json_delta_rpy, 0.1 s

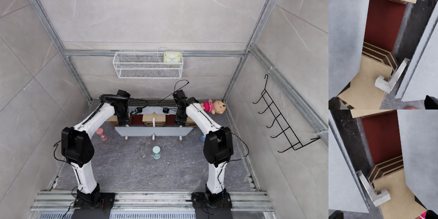R 440 -165 159, 41 -3 -91, 89 -22 41, 89. L 444 191 156, 40 2 -92, -89 -20 -40, 89. Camera -125 -53 888, 65 -1 -76, 0 -100 0

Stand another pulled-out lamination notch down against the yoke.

{"right": {"position": {"x": -5.3, "y": 5.4, "z": -2.0}, "rotation": {"roll": 0.4, "pitch": 1.2, "yaw": -1.1}, "grip": 1.00}, "left": {"position": {"x": -5.6, "y": -5.0, "z": -2.2}, "rotation": {"roll": -0.3, "pitch": 1.2, "yaw": 1.0}, "grip": 1.00}}
